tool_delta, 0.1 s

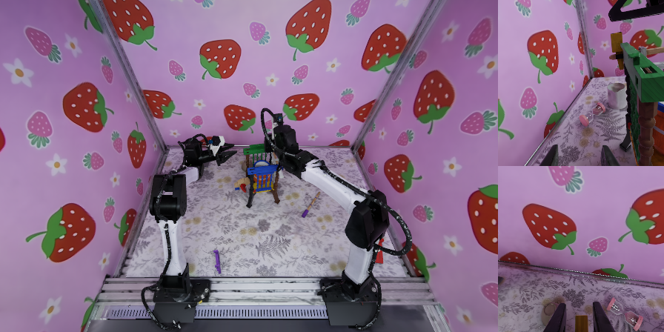R 93 562 635, -17 30 94, 99 0 17, 22. L -79 662 653, 94 0 35, 34 22 -91, 34. Camera 882, -1 77 64, 100 1 0

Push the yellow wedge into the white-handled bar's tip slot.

R494503499499485500478 L500500500500500500501
